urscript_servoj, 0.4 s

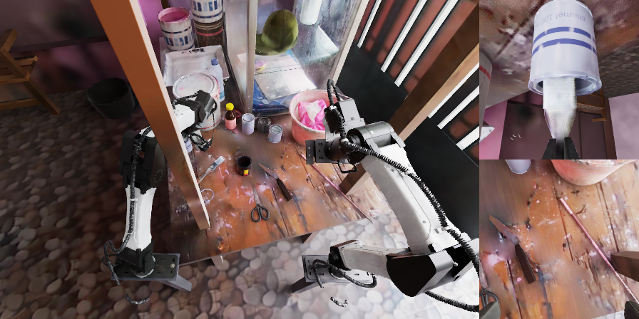R joints 17 72 80 -71 9 14, 278 -252 246, 47 -2 -88, 0 -100 2, 93. L joints -20 128 110 -59 -40 109, 486 247 111, 38 55 -74, -83 56 -1, 6. Camera -129 -5 826, 56 1 -83, 1 -100 -1
servoj([0.2930, 1.2562, 1.3934, -1.2360, 0.1520, 0.2503]) # right
rq_move(3) # right
servoj([-0.3486, 2.2307, 1.9237, -1.0382, -0.7007, 1.8948]) # left
rq_move(238) # left

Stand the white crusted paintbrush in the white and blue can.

rq_move(0) # right
servoj([-0.3426, 2.2386, 1.9099, -1.0218, -0.6978, 1.9020]) # left
rq_move(252) # left
